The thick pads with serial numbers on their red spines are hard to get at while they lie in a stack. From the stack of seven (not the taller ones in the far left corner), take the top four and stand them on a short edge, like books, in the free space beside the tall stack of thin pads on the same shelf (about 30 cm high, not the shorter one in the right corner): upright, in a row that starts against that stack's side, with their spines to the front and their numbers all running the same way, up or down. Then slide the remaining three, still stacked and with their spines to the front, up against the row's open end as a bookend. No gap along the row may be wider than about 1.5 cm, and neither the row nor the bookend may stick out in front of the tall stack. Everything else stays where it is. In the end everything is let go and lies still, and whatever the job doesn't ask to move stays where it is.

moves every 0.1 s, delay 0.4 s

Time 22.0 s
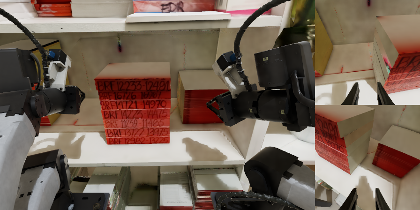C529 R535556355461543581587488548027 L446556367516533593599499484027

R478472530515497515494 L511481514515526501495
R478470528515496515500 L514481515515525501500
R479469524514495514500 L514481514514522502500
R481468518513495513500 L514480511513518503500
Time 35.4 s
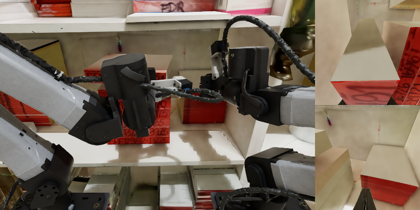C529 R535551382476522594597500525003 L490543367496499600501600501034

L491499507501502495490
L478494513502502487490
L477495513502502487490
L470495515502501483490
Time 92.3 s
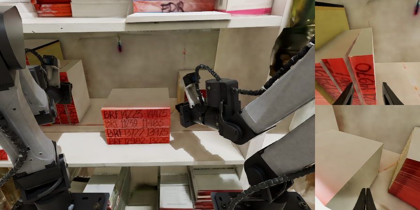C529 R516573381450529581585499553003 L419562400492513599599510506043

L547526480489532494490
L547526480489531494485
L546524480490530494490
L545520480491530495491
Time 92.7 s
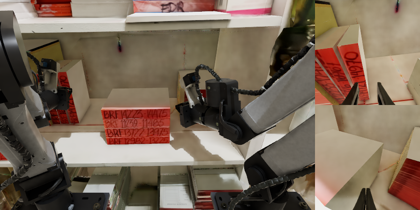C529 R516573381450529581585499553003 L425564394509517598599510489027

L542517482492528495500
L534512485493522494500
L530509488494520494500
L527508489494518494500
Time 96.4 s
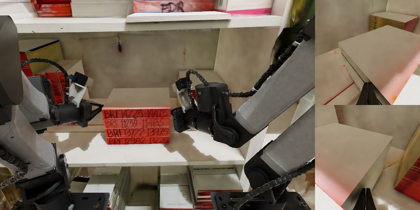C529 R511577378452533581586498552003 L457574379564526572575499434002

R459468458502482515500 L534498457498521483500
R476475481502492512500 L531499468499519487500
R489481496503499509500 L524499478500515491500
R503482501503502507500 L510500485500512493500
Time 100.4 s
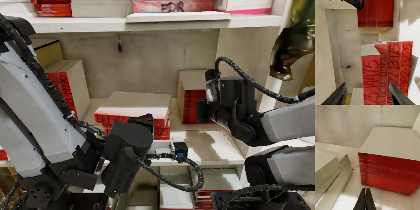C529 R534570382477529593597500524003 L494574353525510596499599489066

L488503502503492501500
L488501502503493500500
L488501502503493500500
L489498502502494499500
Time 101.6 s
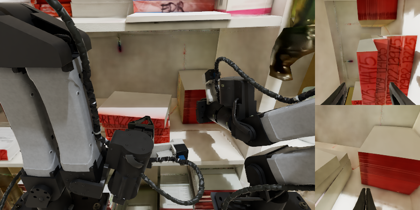C529 R534570382477529593597500524003 L492577354517506598497600495066

hold
hold
hold
hold
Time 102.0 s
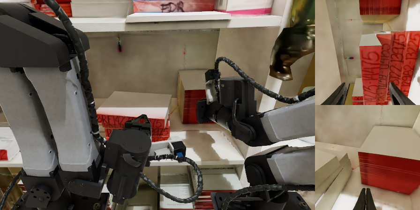C529 R534570382477529593597500524003 L490576355514505599498600495066

hold
hold
hold
hold
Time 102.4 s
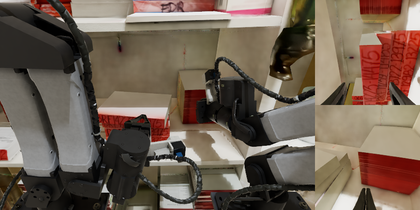C529 R534570382477529593597500524003 L490576355514504599499600496066

L502500514500496500500
L503501529500492500500
L505500536500490499500
L509496535500492496500
L511493521501497495500
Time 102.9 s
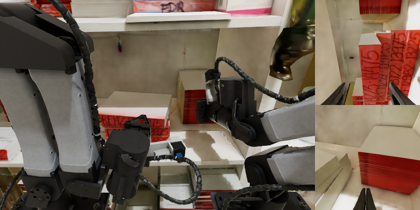C529 R534570382477529593597500524003 L490576355514505599498600496066

L509495515501499497500
L507498512500499498500
L505498511500499498460
L504499508500500499460
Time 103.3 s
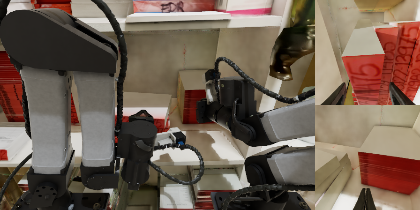C529 R534570382477529593597500524003 L489577365500505600497600495066

L504500504500501500460
L504499503500501499468
L504499503500501499469
L504499503500501499469
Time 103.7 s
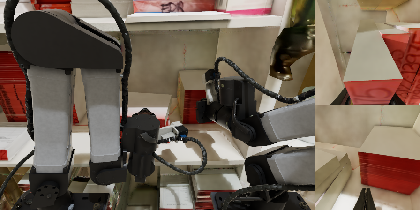C529 R534570382477529593597500524003 L490577368498505600499600495040

L502489502501501499490
L500480501502501499490
L498475500
L497472498503500499490
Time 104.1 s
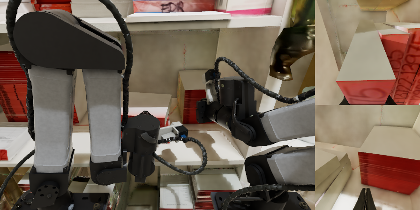C529 R534570382477529593597500524003 L490577368498505600498600495032

L495476498504498497490
L495482499503497496490
L495485499503497495490
L496485499503497493490
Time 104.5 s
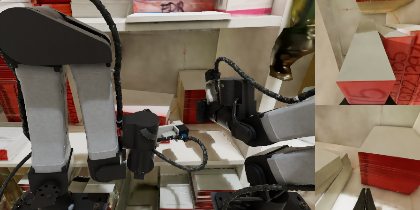C529 R534570382477529593597500524003 L491575368501505600496600495032

L496484499503497492490
L496484499503497491490
L496484499503497490490
L496486499503497491490
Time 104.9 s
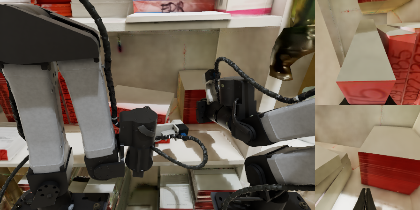C529 R534570382477529593597500524003 L491573368502505600491600495032

L497488499502498492490
L498491500502499493490
L500492500502500493490
L502495500501501494490
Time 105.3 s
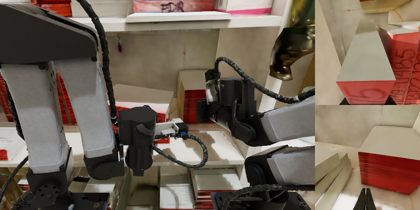C529 R534570382477529593597500524003 L490572368501504600492600496032

L503496500501502494490
L503496500501502494490
L493491509501502487490
L483485519502503480490
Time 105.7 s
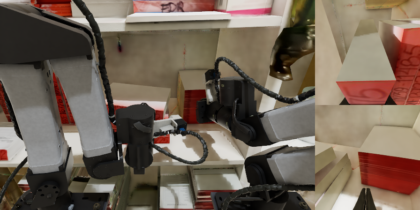C529 R534570382477529593597500524003 L489570368498503600494600497032

L479481524502504474490
L480483524502505474490
L487487521501507476490
L495492520501512480490
L497494521500513482490
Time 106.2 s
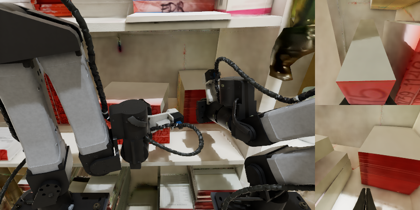C529 R534570382477529593597500524003 L486567372498501600507600499032

L497496521500514483490
L497495521500514483490
L497494521501515481490
L497492522501515479490
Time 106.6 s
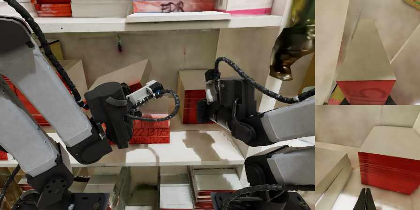C529 R534570382477529593597500524003 L475557379493494600541591508032

L496489523502516477490
L496485523502516476490
L495480523504516475490
L495474523504516474490
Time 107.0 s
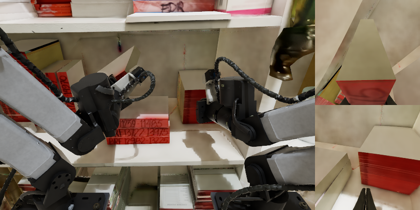C529 R534570382477529593597500524003 L467552385492490599559580512032

L495468525506516473490
L494463525507515473490
L492461524508514473490
L490463524508513474490
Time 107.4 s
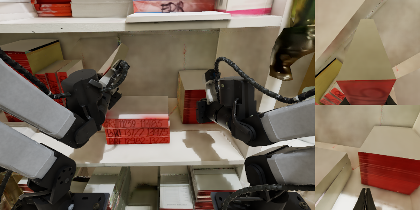C529 R534570382477529593597500524003 L459553391494493600575566509032

L488465525507512475490
L486468525506510477490
L484468524505509478490
L481468523506508480490
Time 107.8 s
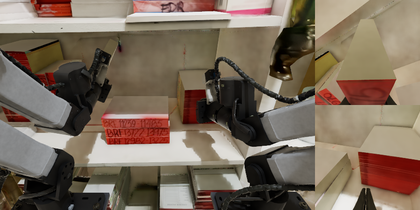C529 R534570382477529593597500524003 L452551397497495600588547505032

L479467523506506482490
L474469523507503485490
L471470522507501488490
L474470520508502493490
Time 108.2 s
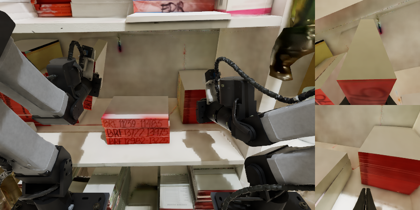C529 R534570382477529593597500524003 L444552403498500600596528501032

L478469519509503497490
L486467517511504500490
L490466515512504501490
L492464511513503502490
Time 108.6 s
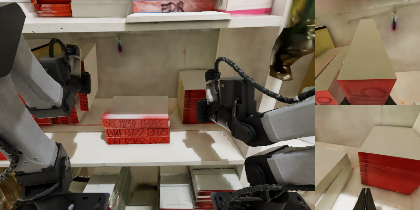C529 R534570382477529593597500524003 L433555409496506600599515503032

L492461509514502503490
L494466509514501503490
L494473509512500503490
L495487506506500502490
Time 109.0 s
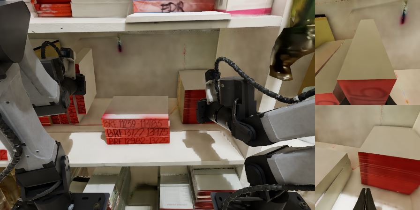C529 R534570382477529593597500524003 L429559411498511599599510501032

L496496503502500500490
L497501501499499499490
L497503501498499499490
L498507500496499498490
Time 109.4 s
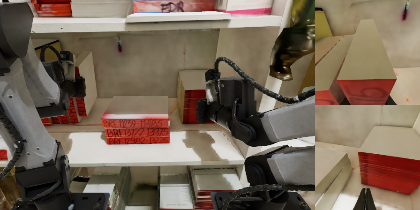C529 R534570382477529593597500524003 L428562412499512599600509500032

L499507500497500498490
L500504500498500498490
L501507499497500498490
L501509499496500498490
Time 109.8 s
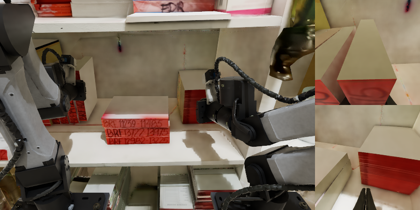C529 R534570382477529593597500524003 L428566411499517598600508500032

L502512498494501497490
L502515497493501497490
L502518497492501497490
L503521496491500496490
L502521496491500496490
L502520496491500496490
L502520496491500496490
L502521496491501496490
L502521496491500496490
L502520496491500496490
L502520496491500496490
L501520496491500497490
L502520496491501497490
L501520496492500497490
L501520496492500497490
L501519496492500497490
L501519496492500497490
L501519496492500497490
L502519496492500497490
L502519496492500497490
L502518495493500497490
L501518495493500498490
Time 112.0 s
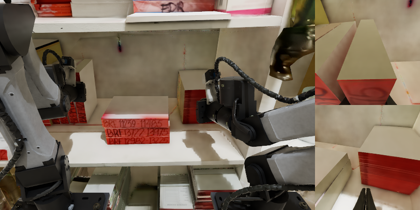C529 R534570382477529593597500524003 L428567411498519598600507501032

L502517495493500498490
R494509493498503499513 L499502499499500500507
R487519486495506497513 L495487503505498502500
R486526482493509497508 L493477505509498504500
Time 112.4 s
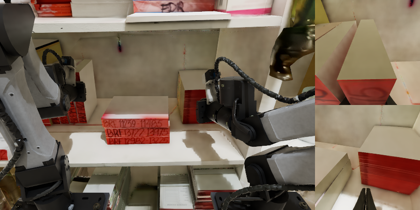C529 R534570382477529593597500524003 L428568411498520598600507501032

R490525481495512499514 L495477505509498503514
R492520480498514502514 L496478505509499503512
R491512481502513504508 L496478504509499503508
R487508484504509506514 L496477499509498503500
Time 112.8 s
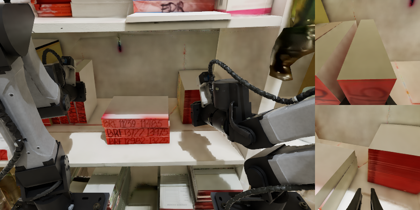C529 R528573379473531591596499528016 L428568411498520598600506501032

R485506487505505506514 L496477494509498503500
R479507487505501506508 L496477489508498502500
R482500491506501508500 L496479490508498502500
R480498499505499510514 L498481480507499501500
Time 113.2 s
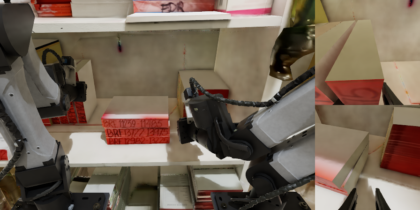C529 R519582370476538589596496528032 L428568411498520598600506500044

R478496505505498512514 L501484469506500501500
R478497506504497511507 L502484467506500501500
R484506510502498507500 L503484472504506500516
R490511514501499505500 L502488477500510500516
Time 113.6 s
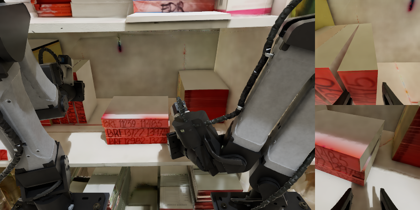C529 R512589365472538588595494532046 L427565408496518598600506503044

R497518515499499501500 L502493479498512499509
R498510512 L508494478496517500500
R495497507502499504500 L512495480495520500500
R493491504503499505500 L512492482496520501500
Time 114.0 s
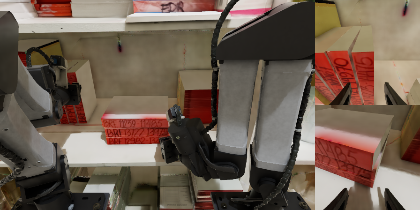C529 R508594365469538587594497534056 L427562398496516599600505504055

R496495503502499503500 L513486487498518502500
R499498503 L512486489500516503500
R500500502 L509486491501513504500
R501500502 L506485492502510504500
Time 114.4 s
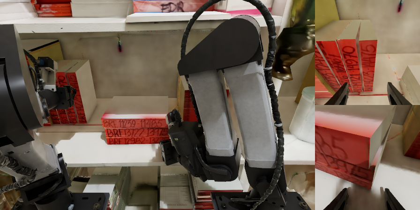C529 R508598368469539587594498534056 L425563390506523597600499494059

R501501502 L505483493503509505500
R501501501 L503481493504509505500
L502481494505508506500
L502483497505507506500
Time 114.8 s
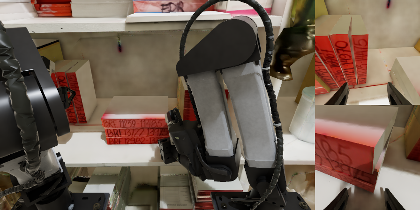C529 R507597368467537587593499536056 L427563385517528595598495483059

L502484500506506506500
L501483502506504506500
L499482503507503507500
L498482504507503507500
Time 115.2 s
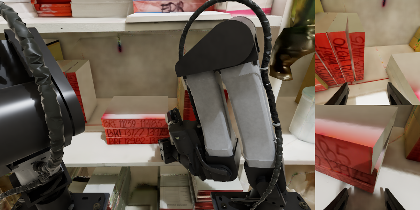C529 R507597369467537587593499535056 L428562382522529593598493479059

L498481504507503508500
L497483504506502507500
L497488503505501505500
L498493502503500503500
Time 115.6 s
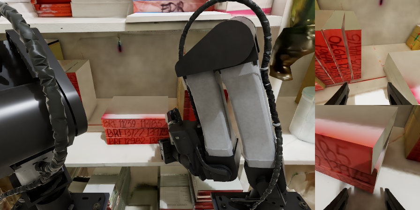C529 R507597369467537587593499535056 L429562381525530592597492477059

L499497501
hold
hold
hold
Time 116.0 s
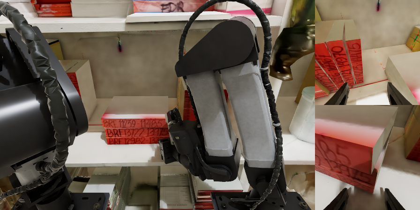C529 R507597369467537587593499535056 L429558382525526593597499474059

hold
R497503502
R492506505502500501500
R488504508502500503500
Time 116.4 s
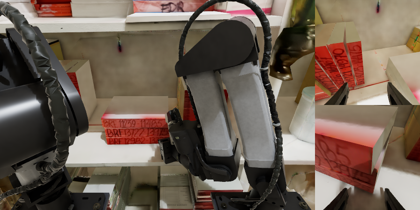C529 R507597369467537587593499535056 L428558382525526593597500474059

R486500510503500504500
R486492511503500506500
R487491511503499507500
R484493512503498506500
R479492515503497506500
R477492519504497506500
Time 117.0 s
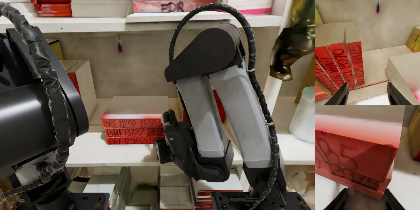C529 R504599371467536587594500535056 L429558382525526593597500474059

R475491521504496507500
R476490518504496507500
R476490517503495506500
R476490516504495506500
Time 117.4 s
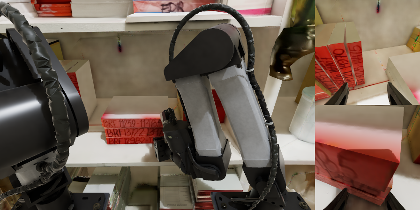C529 R503598373468535588594501534056 L428558382525526593597500475059

R474489518504495507500
R473489518504495507500
R473488517504495507500
R470486522504494508500
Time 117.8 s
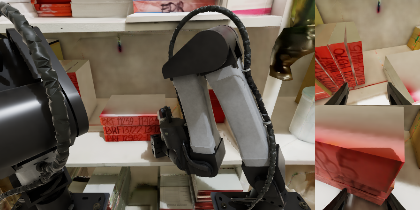C529 R501599377468534588594501534057 L428558382524526594597500475059

R467487524505494508500
R469488522504494507500
R471488519504494507500
R472489517504493506500
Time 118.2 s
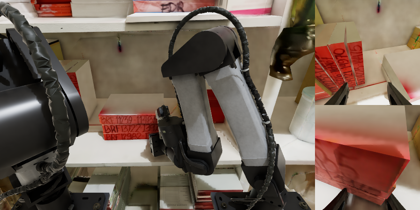C529 R499599379467534588594500535057 L428558382524526594597500475059

R472488517504493507500
R471488516504493507500
R468488520505492507500
R468488519504492507500
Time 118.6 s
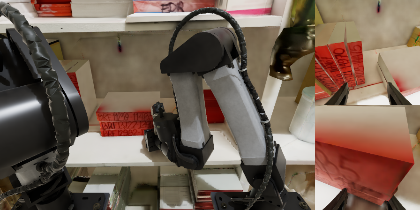C529 R495599384467533588594501535057 L428558382524526593597500475059

R465488522505492507500
R467488519504492507500
R468489516504492506500
R469490515504491506500
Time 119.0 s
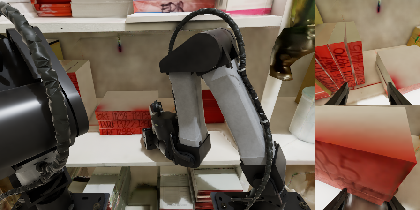C529 R493599386466532588593501536057 L428558382524526593597500475059

R468490516504491506500
R468489514504491506500
R468490514503491506500
R468490513503491506500
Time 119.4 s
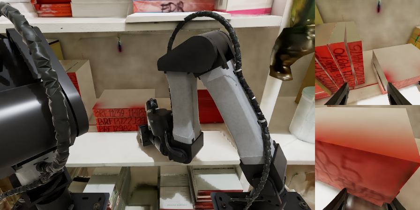C529 R490599391465531588593501536057 L428558382524526593597500475059

R468489512503490506500
R468489511503490505500
R469490510503490505500
R468489510504490506500
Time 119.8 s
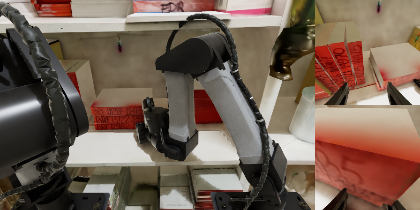C529 R486599395464530588593501537057 L428558382524526593597500475059

R466489510504490506500
R466489511504490506500
R466489510504489506500
R466489511504489506500
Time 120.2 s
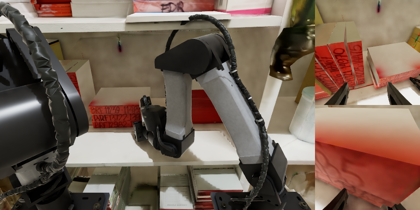C529 R484599397463530588592501538057 L428558382524526593597500475059

R465489510503489506500
R465489509503489506500
R465489509503489506500
R465489510503489506500
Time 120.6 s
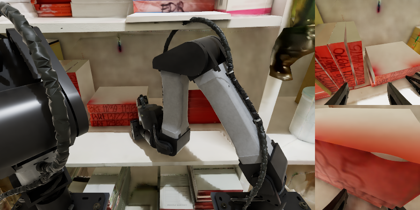C529 R481599400463529588592501539058 L428558382524526593597500475059

R465489510504489506500
R465488508504489506500
R465488507504489506500
R465489507503488506500
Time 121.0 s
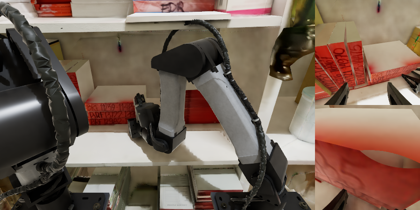C529 R478600403462529588592501540058 L428558382524526593597500475059

R464488507504488506500
R463488507504488506500
R458487508504486507500
R457488511504487506500
